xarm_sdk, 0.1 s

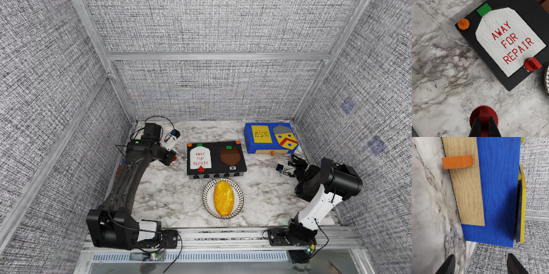R 371 -414 63, 96 -1 -27, 27 -10 96, 52. L 300 230 221, 41 -30 -86, -59 -81 0, 8. Camera -133 81 889, 63 -1 -77, -1 -100 0
right.set_servo_cartesian([370.8, -413.6, 63.0, 105.7, -5.2, 87.7])
right.set_gripper_position(471)
left.set_servo_cartesian([300.5, 229.6, 221.3, 179.7, -30.6, -36.1])
left.set_gripper_position(73)

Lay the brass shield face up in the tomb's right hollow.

right.set_servo_cartesian([385.6, -415.6, 101.6, 97.3, -0.3, 89.7])
right.set_gripper_position(477)
left.set_servo_cartesian([300.5, 229.8, 221.3, 179.8, -30.6, -36.1])
left.set_gripper_position(0)
